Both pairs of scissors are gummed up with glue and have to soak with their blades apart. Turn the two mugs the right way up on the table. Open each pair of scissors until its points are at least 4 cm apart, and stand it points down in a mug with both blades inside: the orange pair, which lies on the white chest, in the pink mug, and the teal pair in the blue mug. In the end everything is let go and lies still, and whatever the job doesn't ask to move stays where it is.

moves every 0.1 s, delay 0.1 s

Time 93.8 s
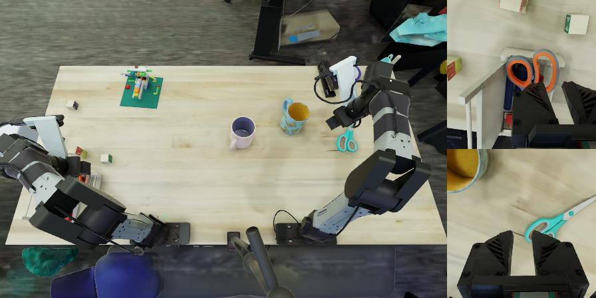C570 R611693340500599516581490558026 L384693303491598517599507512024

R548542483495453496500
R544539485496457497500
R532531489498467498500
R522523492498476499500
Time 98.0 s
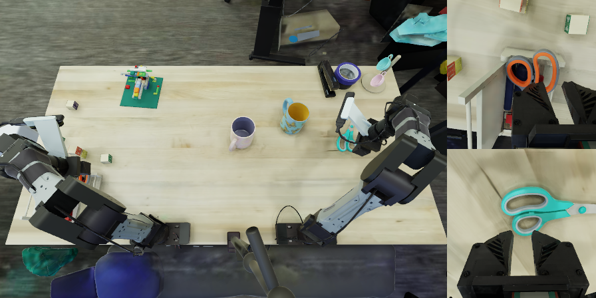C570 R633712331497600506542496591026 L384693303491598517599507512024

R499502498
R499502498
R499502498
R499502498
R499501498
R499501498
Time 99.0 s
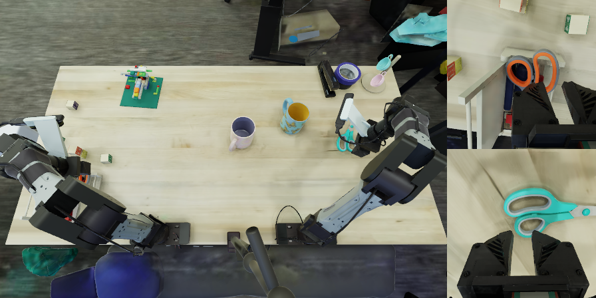C570 R632713330496600505541497591026 L384693303491598517599507512024

R499503498499500501500
R497506497497500502500
R497510496496500503500
R497512496496500503500
R498510497497500502500
R499507499
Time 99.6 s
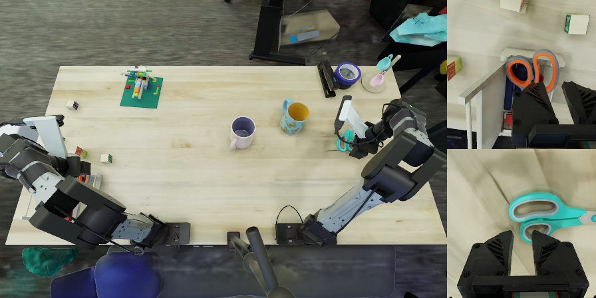C570 R631717328493600501541503591026 L384693303491598517599507512024

R500503500499500501496
R500503500
hold
hold
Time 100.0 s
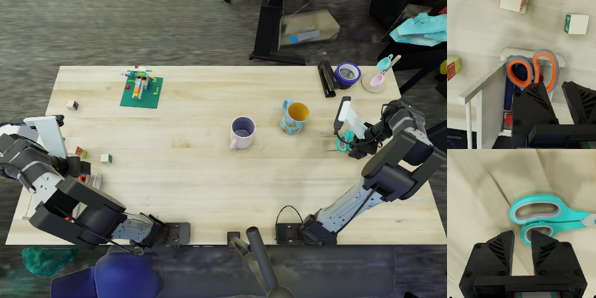C570 R631717328492600500541503591023 L384693303491598517599507512024

hold
hold
R500501500500500500493
R500501500500500500493
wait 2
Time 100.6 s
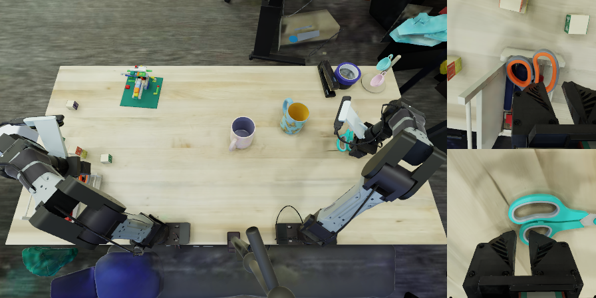C570 R631717329492600501541503591016 L384693303491598517599507512024

hold
hold
R499501499499500501484
R499501499499500501484
R499501498499501500491
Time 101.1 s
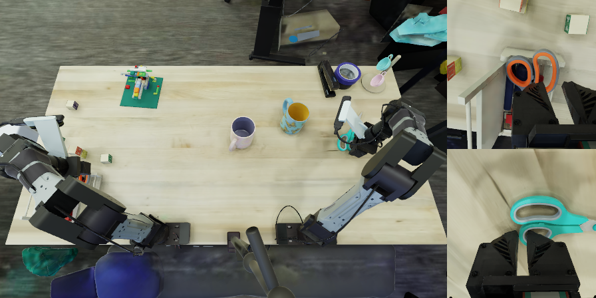C570 R631717329492600501541503591011 L384693303491598517599507512024

R499501499499500500491
R499501498499500500491
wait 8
R502487502503501498491
R505474506506501495491
R504473506506510494491
R505473506507518494491
R506472508508526493491
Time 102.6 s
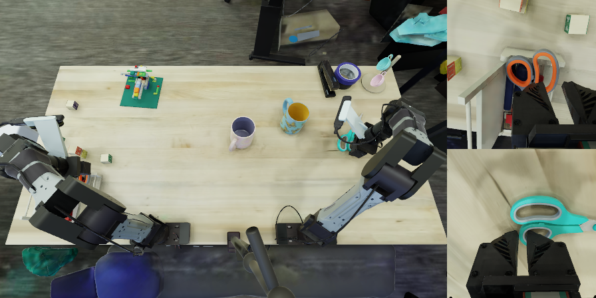C570 R631717327493600499547504588011 L384693303491598517599507512024

R508472511509530492491
R509471514510531491491
R510471517511532490491
R510471518512532490491
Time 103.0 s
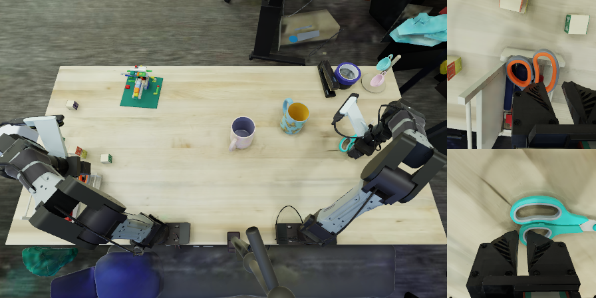C570 R630716325496600499570504572011 L384693303491598517599507512024

R511471519512532489491
R511471519512532489491
R511471519512532489491
R511471519512531489491
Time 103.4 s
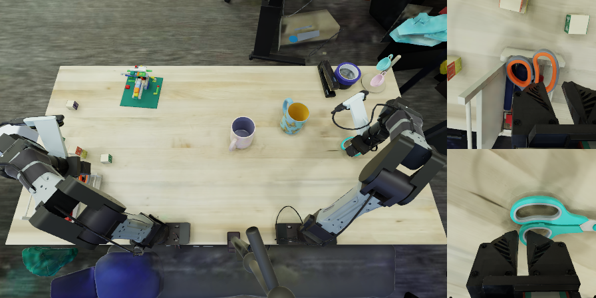C570 R630715325500600500586500551011 L384693303491598517599507512024

R512470519512530489491
R511479517510522490491
R510487516508514492491
R509494514506508494491
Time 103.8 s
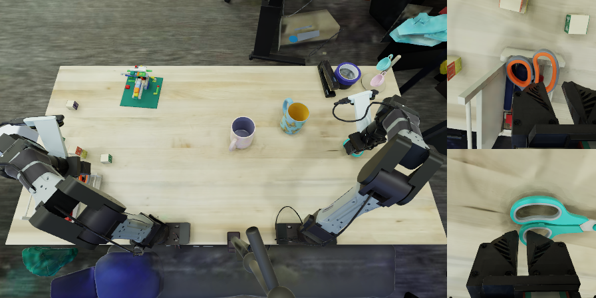C570 R630714325505600498596496528011 L384693303491598517599507512024

R508498514505504496491
R507501514505502497491
R506502514504501497491
R507499514505501497491
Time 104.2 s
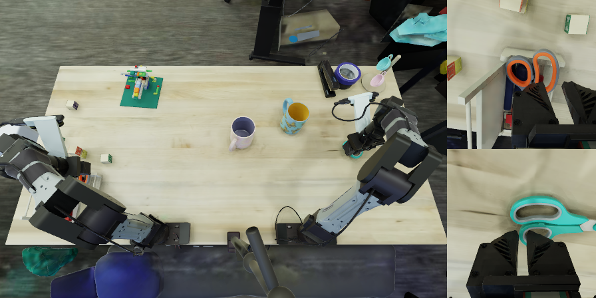C570 R630716324504600496597497524011 L384693303491598517599507512024

R506501514504501497491
R506501514504501497491
R506501514504501497491
R506501514504501497491
R507501514505501497491
R506501514505501497491
R506501514505501497491
R507501514505501497491
R506501514505501497491
R507501513503500494491
R507501513501500492491
R507501511500498492491
R508502509500496493491
R509502506500493495491
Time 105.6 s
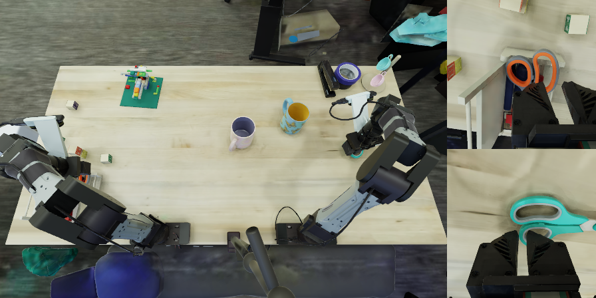C570 R630716324508600494597494525011 L384693303491598517599507512024

R510503503499490496491
R511503500498485497491
R512503496497482498491
R514503492496478499491
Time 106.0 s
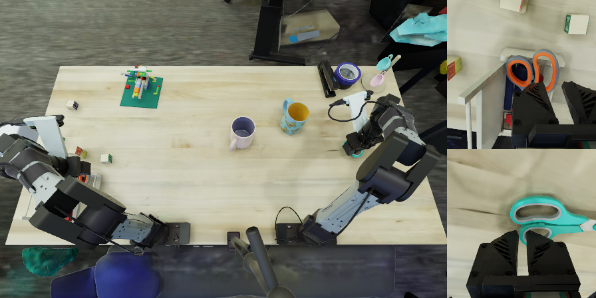C570 R631716325510599494593493535011 L384693303491598517599507512024

R514503488495476501491
R516503483493474501491
R517503480493473501491
R519503478492472501491
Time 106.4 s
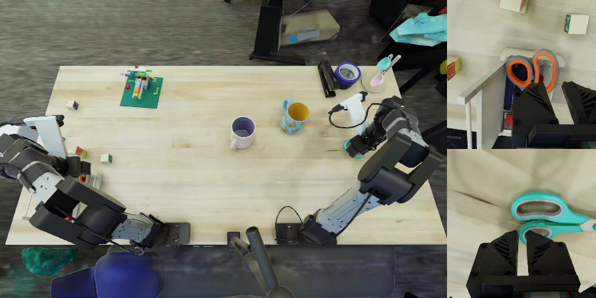C570 R634716323509599494585496552011 L384693303491598517599507512024

R520503477492472500491
R520503477492474499491
R520503478493475499491
R519503480493478498491
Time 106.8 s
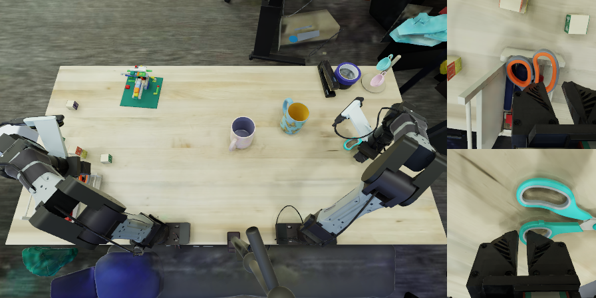C570 R639716319507600493570500571011 L384693303491598517599507512024

R518503482494480497491
R516502484494483496491
R515502485494485496491
R514501486494487496491
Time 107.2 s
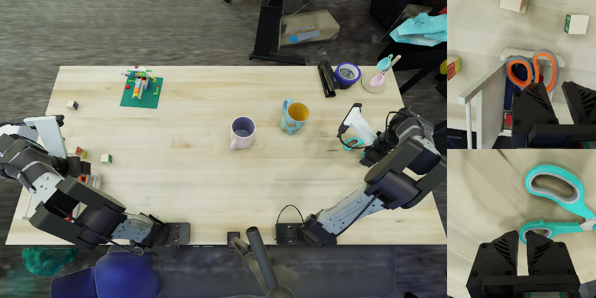C570 R642716317508599493558501582011 L384693303491598517599507512024

R513501487494488495491
R512491490497491493491
R512482493499494491491
R513472496501496489491
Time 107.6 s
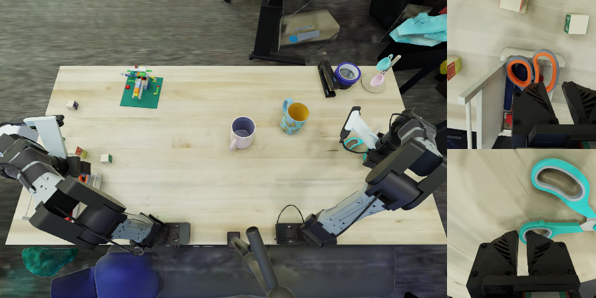C570 R644716316509599493551501586011 L384693303491598517599507512024

R513464499504497488491
R512465502505498489491
R512468506506498490491
R512473509507498492491
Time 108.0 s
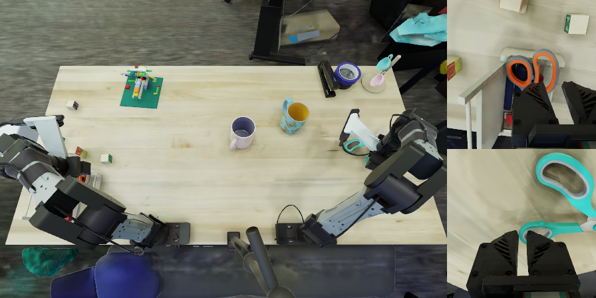C570 R645713312514599490549502587011 L384693303491598517599507512024

R511476510507498493491
R510477510507499493491
R510477510507499493491
R510479510506499493491
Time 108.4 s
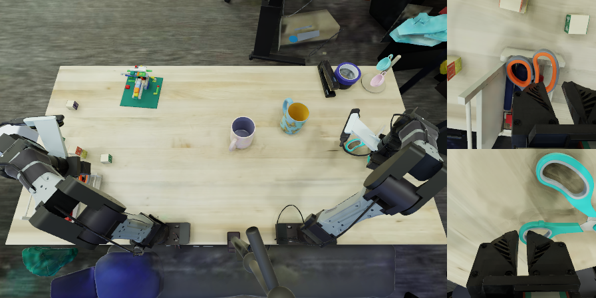C570 R646712312515598491549501587011 L384693303491598517599507512024

R508484509505499495491
R506492507503500497491
R505497505
R504498504
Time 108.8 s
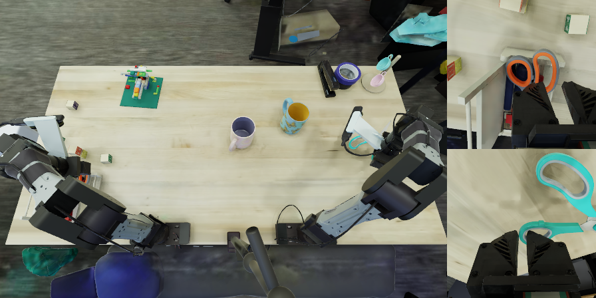C570 R647707313519598494548496588011 L384693303491598517599507512024

R504498504
R502499503
hold
hold
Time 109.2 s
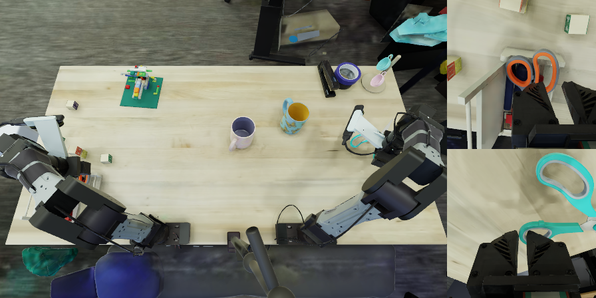C570 R648707315520598496548494588011 L384693303491598517599507512024

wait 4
R500490499502501498491
R499478499504502496491
R479465501506514504491
R459454503507526511491
R436452510507537522491
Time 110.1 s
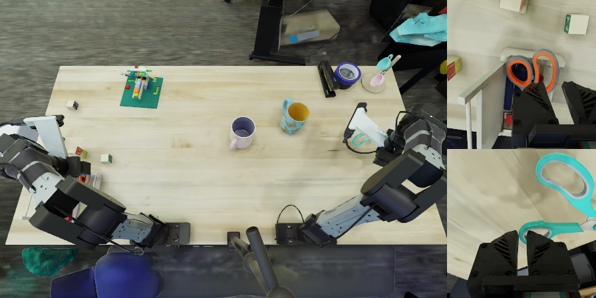C570 R647701315520598497553491584011 L384693303491598517599507512024

R417458513506543531491
R408465515505545537491
R405471514504545541491
R406473516504545543491
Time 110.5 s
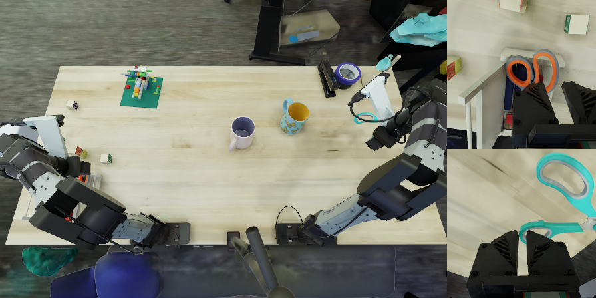C570 R630685323501600506581495559011 L384693303491598517599507512024

R407471520505544544491
R413464528510544541491
R420454536515544538491
R425443539522543534491
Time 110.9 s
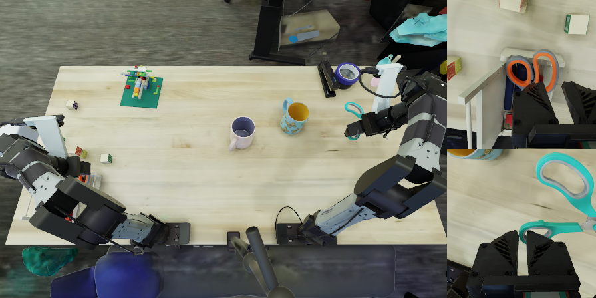C570 R604676331470593522595527518011 L384693303491598517599507512024

R430437543526541531491
R433434544530536530491
R437432546532532530491
R446434545534528528491
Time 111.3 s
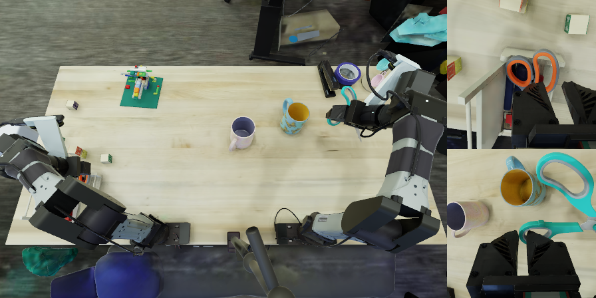C570 R585662338465578552590544494011 L384693303491598517599507512024

R455435545535526525491
R463435545537524523491
R471433545538524520491
R476432542539524520491
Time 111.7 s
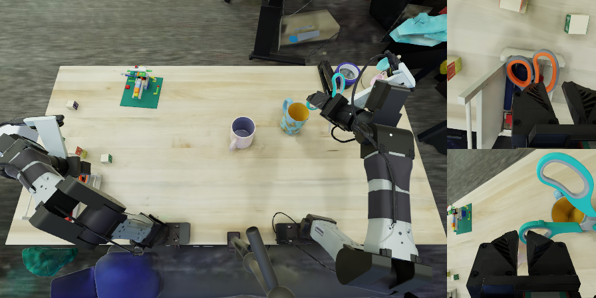C570 R567650345466554577576564489011 L384693303491598517599507512024

R479430539541523521491
R478444534536520519491
R478456531531517518491
R487475527520513512491
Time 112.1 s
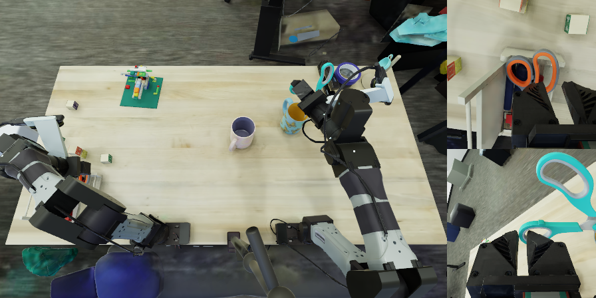C570 R554643354473528592565576496011 L384693303491598517599507512024

R496493526511509508491
R503502522505507504491
R504505518503505502491
R503499511505503502491
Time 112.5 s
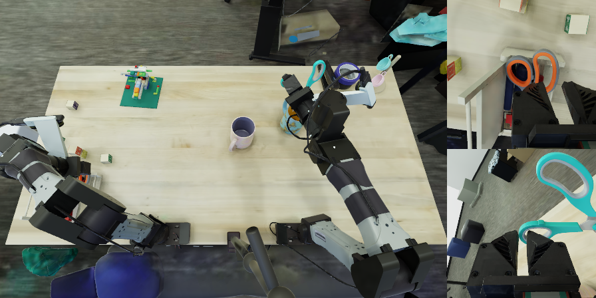C570 R551645360479524595560579494011 L384693303491598517599507512024

R502491508507502502491
R501486506508501502491
R501485505508501502491
R501486505508501502491
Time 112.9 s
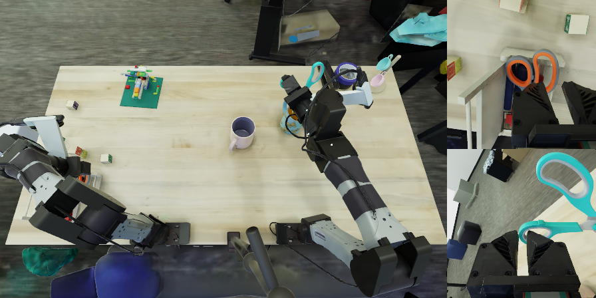C570 R551648361480525595560579492011 L384693303491598517599507512024

R500486505508501502491
R500487504507501502491
R500488504506501501491
R500489503505500501491
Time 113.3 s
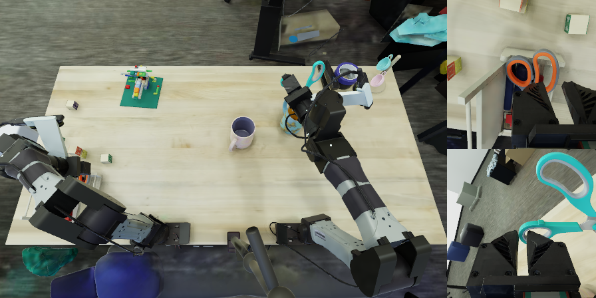C570 R551646362480522596560580494011 L384693303491598517599507512024

R500493502503500501491
R500498501
hold
R499503500
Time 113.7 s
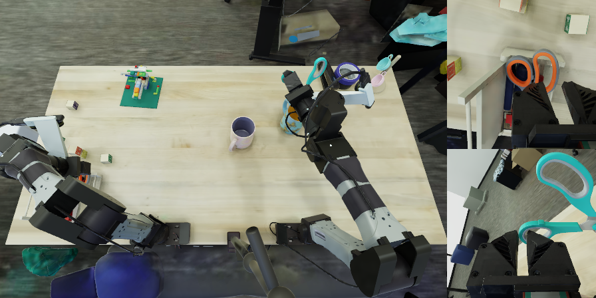C570 R551643363480518596559581497011 L384693303491598517599507512024

R499503500
R499502499
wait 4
R501510502497500499491
R502518504495500498491
R502527506493500498491
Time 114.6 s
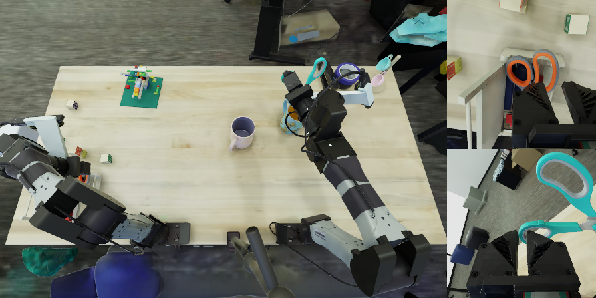C570 R551644363481518596559581496011 L384693303491598517599507512024

R502532507492500497491
R503533506493500498491
R504531505496500499491
R509529502500501503491
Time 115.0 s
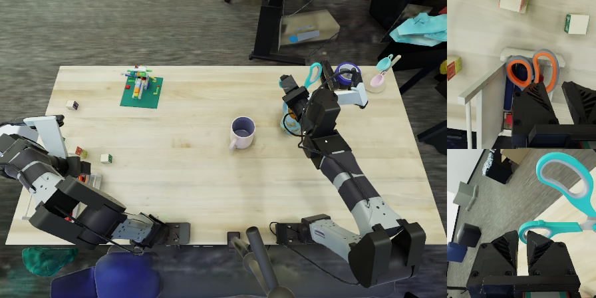C570 R552655365481527594560579489011 L384693303491598517599507512024

R511525501505501506491
R513524500507502509491
R512521500508502510491
R510517501508501509491
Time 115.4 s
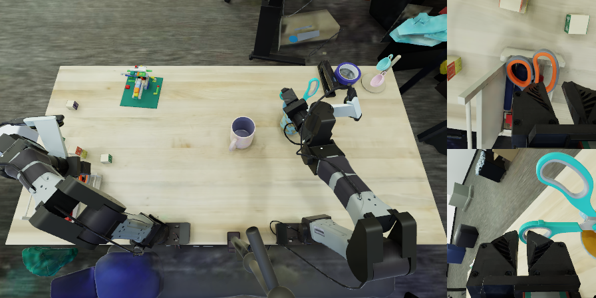C570 R556669363482529594556582486011 L384693303491598517599507512024

R507513501507500508491
R505506502507500507491
R503502502506500505491
R502498502505500503491
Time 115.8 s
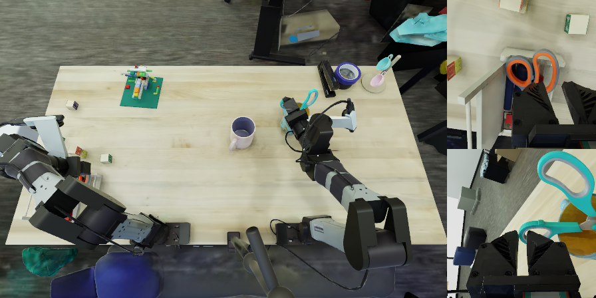C570 R559677362481526595550586486011 L384693303491598517599507512024

R501497502503500502491
R500498501
hold
hold
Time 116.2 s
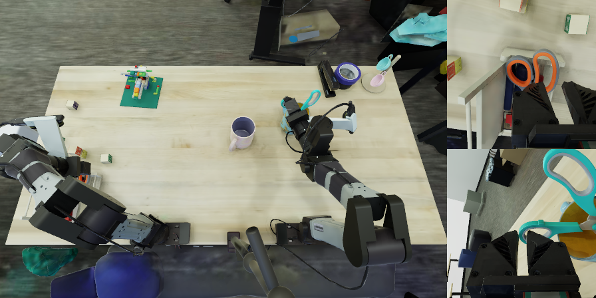C570 R559677362481523595548587488011 L384693303491598517599507512024

R500500500501500501514
hold
hold
R501502499500500500492
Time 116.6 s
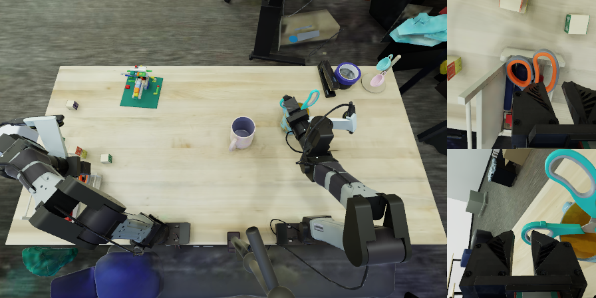C570 R559677362481522596548587489023 L384693303491598517599507512024

R501502499500500500491
R501502499500500500495
hold
hold
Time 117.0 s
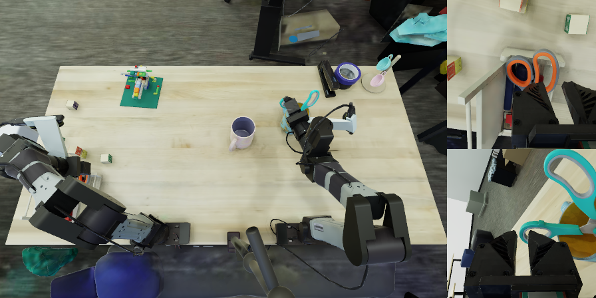C570 R559677362481522596547587489015 L384693303491598517599507512024

hold
R500500500500500499513
R500500500500500499513
R500500500499500499507
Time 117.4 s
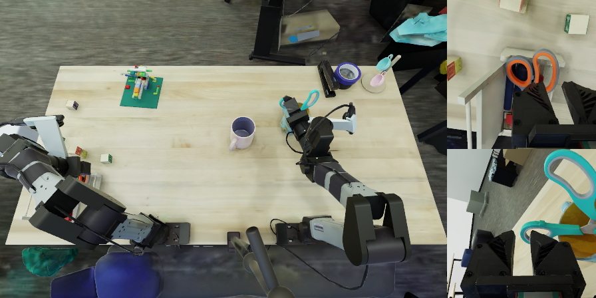C570 R559677362481522596547587490024 L384693303491598517599507512024

hold
hold
hold
R501500494
R502499489
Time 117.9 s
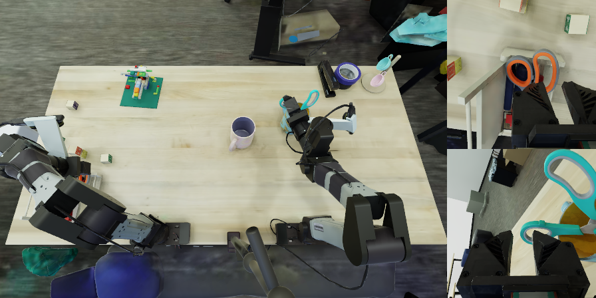C570 R559677362481522596547587489027 L384693303491598517599507512024

R504498478
R505499469499500499500
R507499461
R507497458
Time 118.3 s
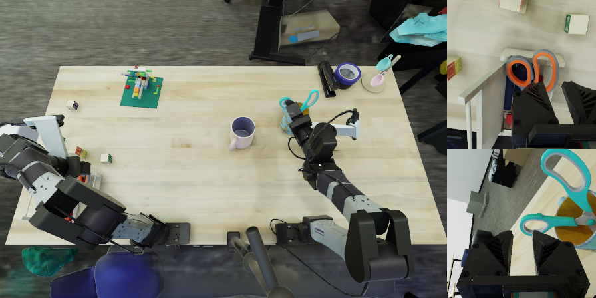C570 R561676356481521596547587490027 L384693303491598517599507512024

R506497464
R504500471498499500500
R501508483496499500500
R499515490495499500500
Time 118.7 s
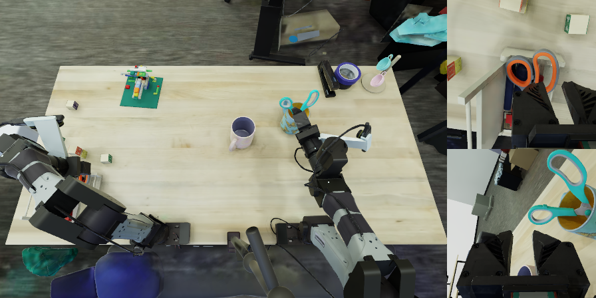C570 R563669346482517597547588493027 L384693303491598517599507512024

R499514495495499499500
R499511496496499499500
R499508497
R499506497
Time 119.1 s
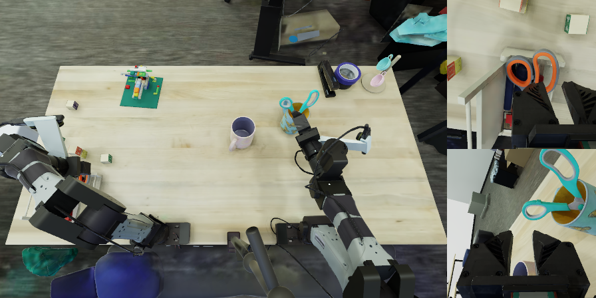C570 R563672344482521596547588490027 L384693303491598517599507512024

R499504498
R500502499
R500501499
hold
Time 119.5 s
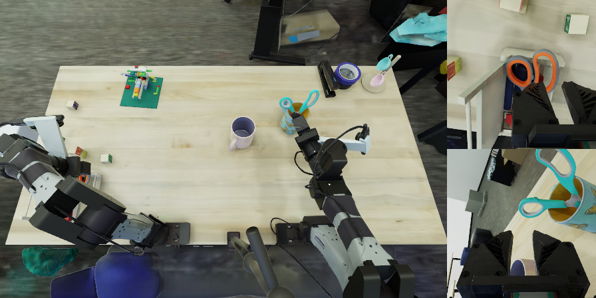C570 R563673344481523596548587489027 L384693303491598517599507512024

hold
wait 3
L501505500499500498500
L503510500498501496500
L505514500498501494500
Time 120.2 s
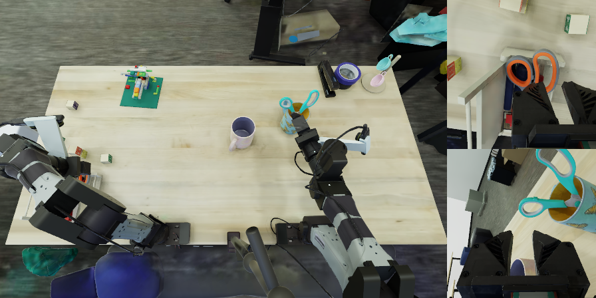C570 R563673344481523596548587489027 L384693303491598517599507512024

L506516500497501493500
L506511501498501495500
L505506501499501496500
L504502501
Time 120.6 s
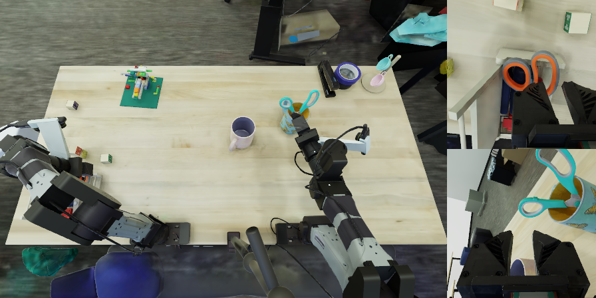C570 R563673344481523596548587489027 L385697302496599514599503512024

L504502501
L504501502
L503501502
L503501502
L501500502
L500499502
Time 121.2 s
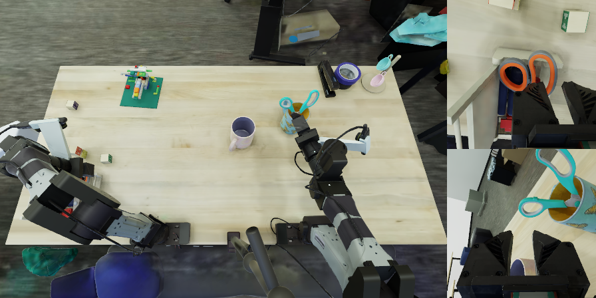C570 R563673344481523596548587489027 L386698302498599513599500511024

L499498502
L498498502
L498498501
L498498501
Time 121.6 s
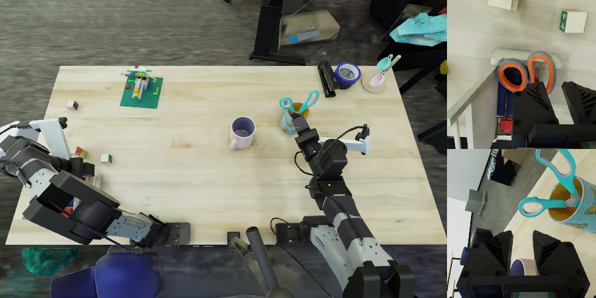C570 R563673344481523596548587489027 L386698303498599514599500511024

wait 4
L501503500
L502506501500500498500
L502509500499500497500
L503512499498499496500
L503512499498500496500
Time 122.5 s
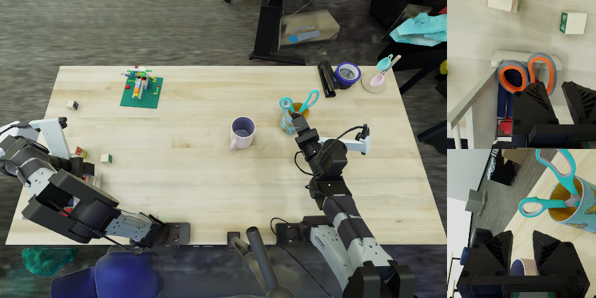C570 R563673344481523596548587489027 L386700303500599513599498511024

L502511499498500497500
L502507499
L501504500
hold
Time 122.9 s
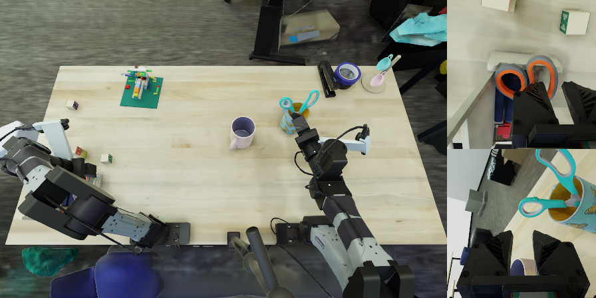C570 R563673344481523596548587489027 L387702302503599511599496511024

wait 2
L500501499500499500491
L500501499500499500491
L500501499500499500495
hold
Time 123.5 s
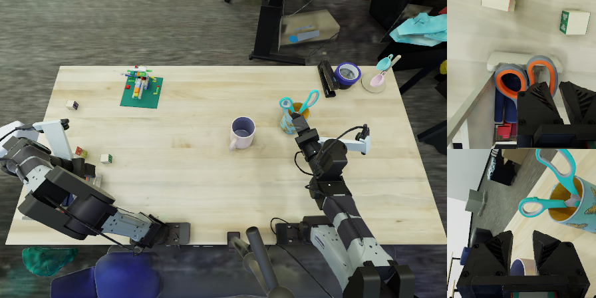C570 R563673344481523596548587489027 L387702302503599511599496511015

hold
hold
L501501500500500500485
L501501500500500500485
L501501499500500500490
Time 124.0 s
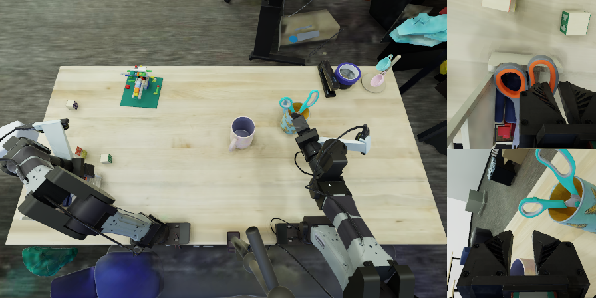C570 R563673344481523596548587489027 L386702303503599511599496511011

L501501499500500500490
L501501500500500500490
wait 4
L503489500502499503490
L506478501505499507490
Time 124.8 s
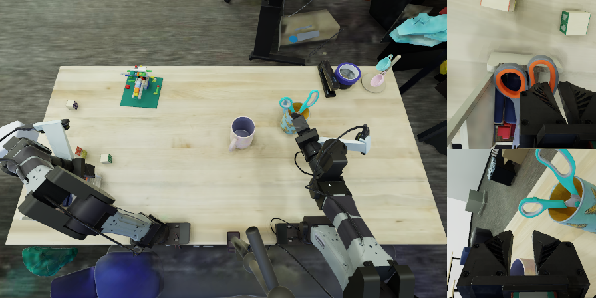C570 R563673344481523596548587489027 L387702302503599512599496511011

L517463504505492509490
L525449508506486512490
L544458516501476508490
L560476516496467501490
